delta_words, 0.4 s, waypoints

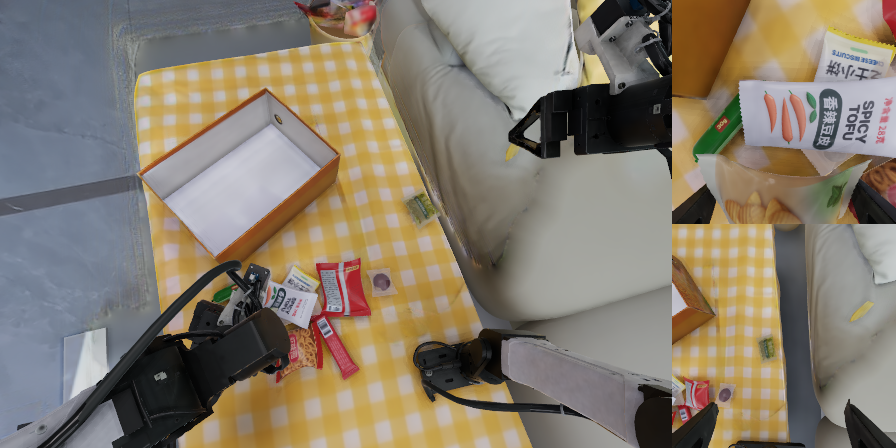R 295 303 242, -11 88 46, 98 3 18, 92. L -92 566 32, 11 91 40, 94 3 -33, 92. Camera 612, 9 93 35, 100 -9 0

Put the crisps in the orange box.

L right 1 down 8 near 3 tipnear 2 cw 1 close 5
